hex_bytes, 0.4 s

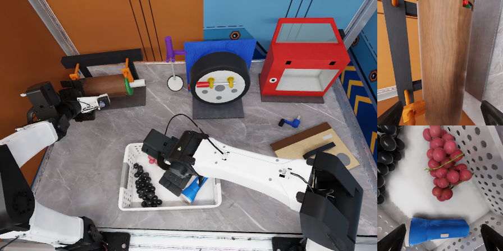R -54 633 210, -10 97 20, 56 -11 82, 98. L -389 577 477, 9 48 87, 5 87 -49, 98. Camera 720, -5 86 50, 100 6 0

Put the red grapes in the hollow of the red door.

8E47D484D77C906D96004800800800800800800000
